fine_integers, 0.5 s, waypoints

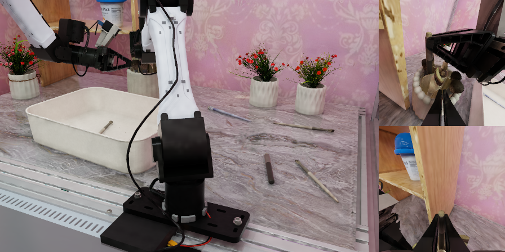R 521 65 196, 81 58 -5, 58 -81 0, 11. L 468 96 132, 42 -89 -16, -84 -45 30, 4. Camera -438 -509 378, 84 38 -39, 41 -91 0
52140,6484,19646,-19148,-6094,-18246,1117,46804,9578,13178,17428,-7614,12153,376

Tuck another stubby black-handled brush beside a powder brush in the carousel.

51846,6094,16394,-21663,-6855,-15907,872,46582,9577,11796,17727,-7383,11646,482
